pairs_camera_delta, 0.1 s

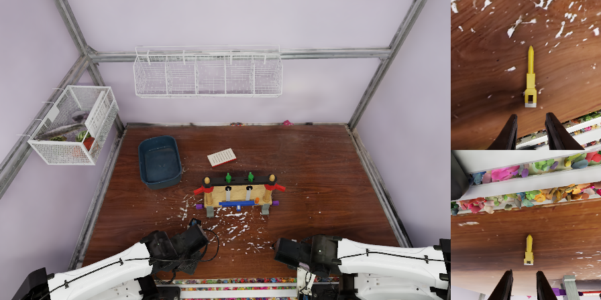R 239 345 792, 7 33 94, -99 -11 11, 23. L -120 348 791, 10 42 90, 93 29 -24, 32. Camera 886, 0 -63 -78

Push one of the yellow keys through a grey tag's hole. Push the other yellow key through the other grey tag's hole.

R: position x=-3 y=+11 z=+25 rotation rx=+0.4 ry=-0.6 rz=-0.1 grip=-1 | L: position x=+3 y=+13 z=+24 rotation rx=-0.3 ry=-0.1 rz=+0.6 grip=+1
